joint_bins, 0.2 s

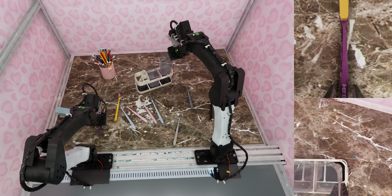R joints 18 118 118 -54 -4 0, 501 -127 200, 51 25 -82, 35 -93 -6, 3. L joints -7 64 27 -35 -3 -7, 206 283 20, 29 0 -96, -1 -100 0, 23. Camera -176 21 847, 53 0 -85, -4 -100 -2

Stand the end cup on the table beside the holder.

126 136 161 110 127 126 0 125 123 147 101 128 126 65
